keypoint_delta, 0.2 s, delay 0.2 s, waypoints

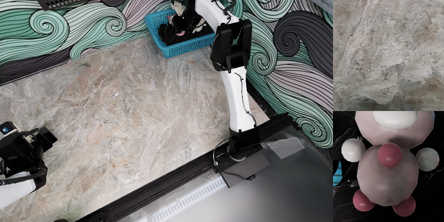R 64 582 733, -22 88 43, 88 -1 48, 47. L -494 631 211, -58 53 62, 74 2 67, 94. Camera 700, 0 89 46, 100 0 0

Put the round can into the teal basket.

R499503499535498520459499478 L500500500503499503496499497
